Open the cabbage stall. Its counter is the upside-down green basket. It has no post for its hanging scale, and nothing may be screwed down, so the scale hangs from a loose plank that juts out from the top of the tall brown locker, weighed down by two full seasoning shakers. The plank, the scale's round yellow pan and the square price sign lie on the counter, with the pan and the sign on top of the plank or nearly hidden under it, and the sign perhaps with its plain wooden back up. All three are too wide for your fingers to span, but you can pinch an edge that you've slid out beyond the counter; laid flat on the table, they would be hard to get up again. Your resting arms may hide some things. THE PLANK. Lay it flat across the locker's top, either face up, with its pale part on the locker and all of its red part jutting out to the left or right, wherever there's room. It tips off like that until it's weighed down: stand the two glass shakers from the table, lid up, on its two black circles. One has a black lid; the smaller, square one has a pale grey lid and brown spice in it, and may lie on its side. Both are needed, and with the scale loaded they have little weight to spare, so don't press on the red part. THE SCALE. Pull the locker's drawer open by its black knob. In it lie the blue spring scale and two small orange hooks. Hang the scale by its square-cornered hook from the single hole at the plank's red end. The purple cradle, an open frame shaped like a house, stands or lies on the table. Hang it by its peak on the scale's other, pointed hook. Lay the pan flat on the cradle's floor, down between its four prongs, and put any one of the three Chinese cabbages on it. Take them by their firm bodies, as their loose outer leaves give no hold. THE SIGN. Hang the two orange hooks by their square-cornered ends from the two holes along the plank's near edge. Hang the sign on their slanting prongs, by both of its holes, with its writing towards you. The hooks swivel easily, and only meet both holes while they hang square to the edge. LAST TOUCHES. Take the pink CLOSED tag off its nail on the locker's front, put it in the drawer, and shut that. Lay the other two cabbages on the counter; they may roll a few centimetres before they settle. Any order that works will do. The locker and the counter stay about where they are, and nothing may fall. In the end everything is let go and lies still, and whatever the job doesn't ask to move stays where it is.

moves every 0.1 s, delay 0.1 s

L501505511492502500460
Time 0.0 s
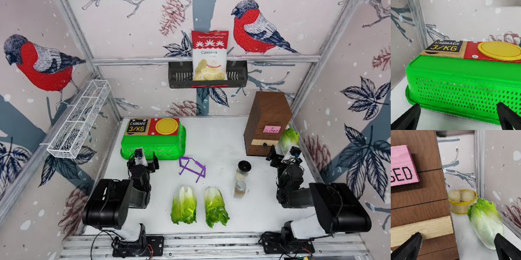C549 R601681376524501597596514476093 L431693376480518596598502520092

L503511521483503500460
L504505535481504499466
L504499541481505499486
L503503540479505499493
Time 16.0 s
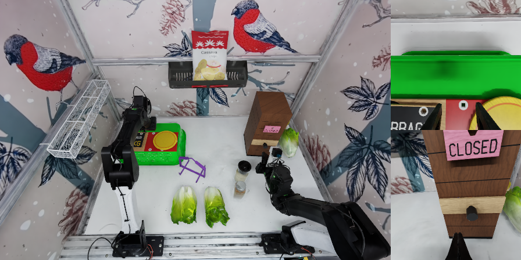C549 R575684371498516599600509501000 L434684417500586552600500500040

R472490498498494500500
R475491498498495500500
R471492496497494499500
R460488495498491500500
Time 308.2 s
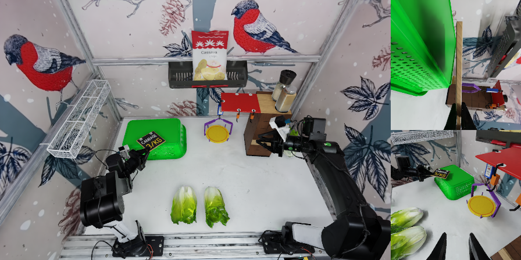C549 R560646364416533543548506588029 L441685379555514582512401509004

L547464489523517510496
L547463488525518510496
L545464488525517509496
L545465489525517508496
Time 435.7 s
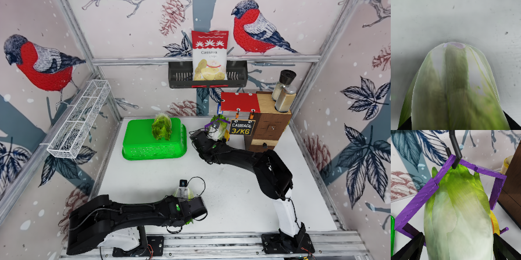C549 R522686403532538587593507463086 L480711322497584554600506495074

R500501499 L500446507501499498490
R500502497 L497447513500498498490
R500502497 L495464510
R499502494 L489474515498497500490
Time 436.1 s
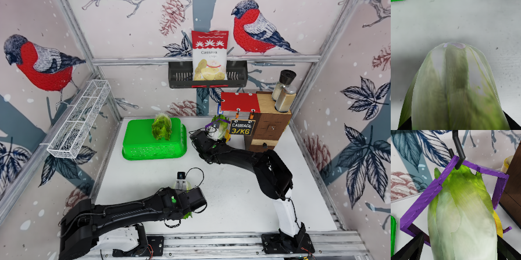C549 R522686403532538587593507463086 L480696326497584555600504499074

R498501491 L484480521497495499490
R498501488500501500500 L482476530497492497490
R497501483 L484474534499492495490
R498500481 L486474534500494494490
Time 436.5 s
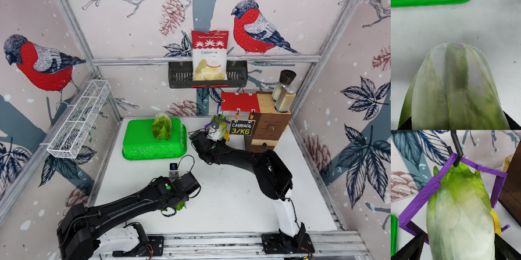C549 R521687401531539587593508464086 L471693334489586549599506510074

R499498479 L485477535500494495490
R503497482500502498500 L492482527500497496490
R504493480501503497500 L494482528501498496490
R504490478502503498500 L491480531501498496490
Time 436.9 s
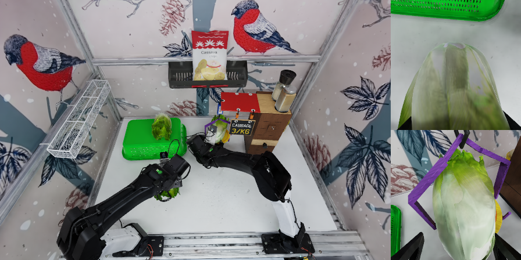C549 R519689397530540586593507464086 L464690342486588546598506519074

R502488474502503498500 L486477537502496495490
R503487477502503498500 L491478532503497495490
R502483478503502499500 L492479532503499495490
R501480479504501500500 L490479535504500495490
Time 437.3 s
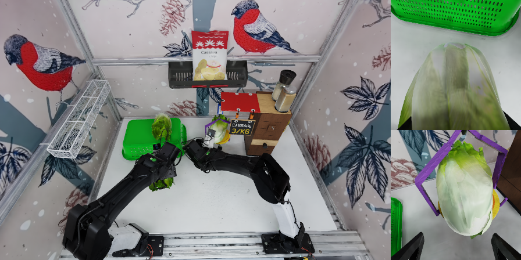C549 R516690391531541586593505464086 L455687352483589542596505527074

R498477478504500501500 L485477541504498495490
R500479481504500500500 L491478534505500496490
R502480481503497499500 L492478536506502496490
R505481482503494499500 L489478537506502496490
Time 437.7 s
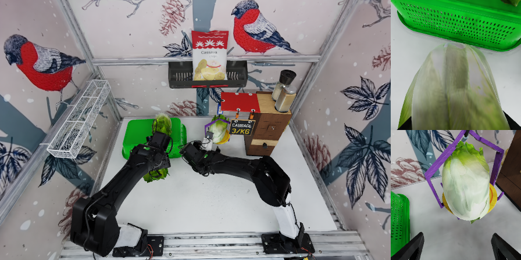C549 R514688386528541587594506467086 L448684360482590540595505531074

R505480481503491499500 L483476544507501496490
R501478486503491500500 L489477538507502496490
R501479487502488501500 L491477538508504496490
R505482486501485500500 L489476540508504496490
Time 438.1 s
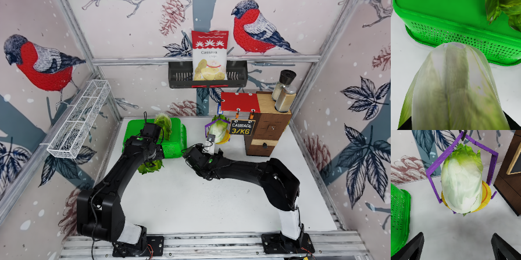C549 R515685382522540589596505474086 L442682367483590539594504533074

R510484482499483498500 L483474546508504497490
R506483488500486500500 L488476539508504497490
R506483488501486501500 L490477539508506498490
R510487485500486500500 L489477540509507498490
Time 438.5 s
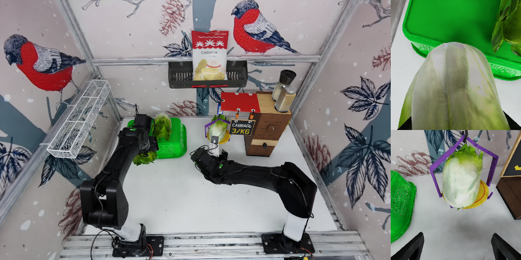C549 R518683377510542590599503487086 L435680376484590540595503532073

R516491480499485498500 L484476547509507498490
R512488486500488499500 L488478539509506498490
R512486487500489500500 L491479541509508498490
R514488486500489500500 L493478543509511499490
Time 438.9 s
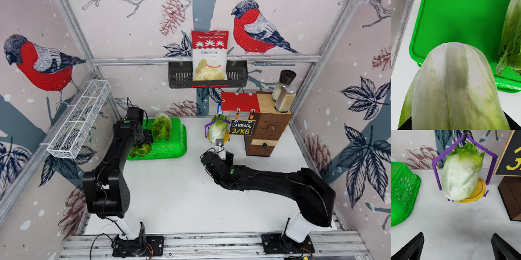C549 R522682372501544590600500499086 L429678386486590542596502529073

R520491482499488500500 L489477551510512499490
R515491487500491501500 L492480540509509499490
R507491493501493501500 L494481540508510499490
R500494497502495501500 L496480544509512499490
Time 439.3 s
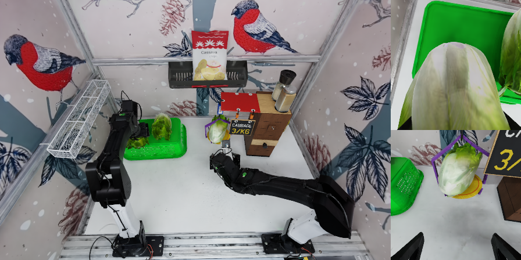C549 R527680368494545589600499507086 L423676396488589545597502523073

R501498497501497500500 L494477553510513500490
R502497498 L497481540509511500490
R502496498 L498484538509510500490
R502496498 L498484541510511500490
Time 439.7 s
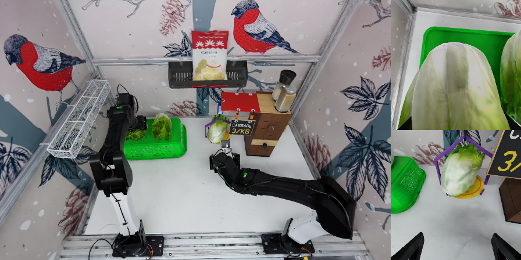C549 R527681368492546589600498509086 L420675409492587549599502513073

R502496499 L497482545512510500490
R501496500 L497490542512508500490
L498497535512506500490
L502503526510504499490
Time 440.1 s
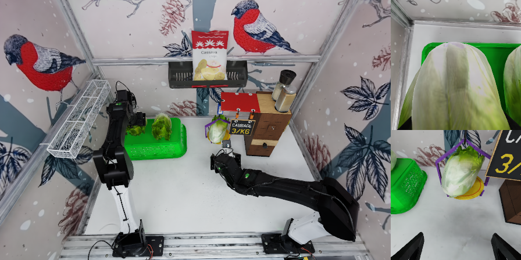C549 R527679368491544589600499510086 L417677417494585552600502508073

L503505520509503499490
L504508514507502499490
L504500513507502499490
L503489515509502499490
